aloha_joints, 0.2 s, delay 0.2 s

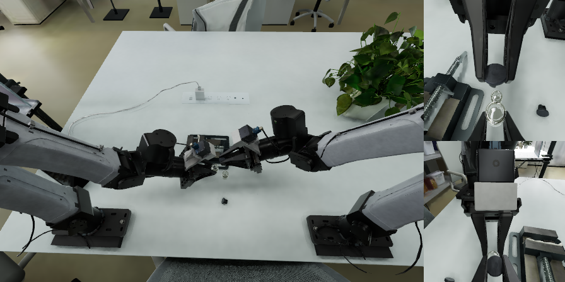R joints 44 91 27 38 -53 -24, 155 -15 117, -16 95 -27, 99 17 2, 17. L joints -58 87 19 37 18 10, 147 21 67, 18 -85 -49, -98 -21 0, 20. Camera -83 5 563, 56 3 -83, 3 -100 -1
[-1.010, 1.519, 0.332, 0.645, 0.309, 0.178, 0.21, 0.762, 1.594, 0.463, 0.661, -0.920, -0.411, 0.18]

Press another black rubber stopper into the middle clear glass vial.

[-1.011, 1.543, 0.353, 0.649, 0.339, 0.183, 0.08, 0.808, 1.642, 0.474, 0.711, -0.884, -0.361, 0.04]
